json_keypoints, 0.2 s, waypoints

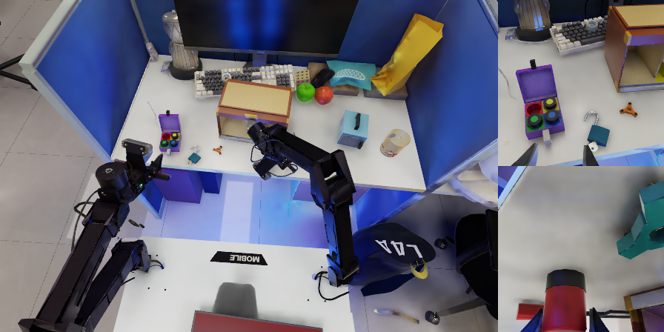R 403 -141 34, 33 -37 -87, 76 65 1, 27. L 288 275 200, 92 -20 -34, -21 -98 1, 31. Camera -118 -21 908, 48 1 -88, 6 -100 2
{"right": {"points": [363.2, -96.2, 138.5, 384.9, -156.0, 34.2, 420.3, -125.8, 34.6]}, "left": {"points": [177.4, 298.9, 240.4, 282.5, 249.7, 200.2, 293.3, 299.9, 199.8]}}

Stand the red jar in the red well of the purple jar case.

{"right": {"points": [362.7, -95.5, 158.2, 388.6, -152.1, 54.1, 415.1, -129.5, 54.2]}, "left": {"points": [188.7, 303.0, 242.5, 286.1, 239.4, 203.6, 303.7, 286.8, 203.2]}}
